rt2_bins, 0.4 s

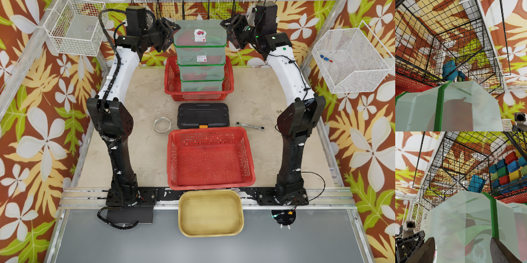R 555 -79 377, 71 63 -31, 3 -47 -88, 58. L 557 123 361, 69 -64 -34, 0 -47 88, 58. Camera -185 27 887, 49 1 -87, 0 -100 -1

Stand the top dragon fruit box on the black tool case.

0 129 127 129 128 127 128 143 128 128 128 127 128 128 143
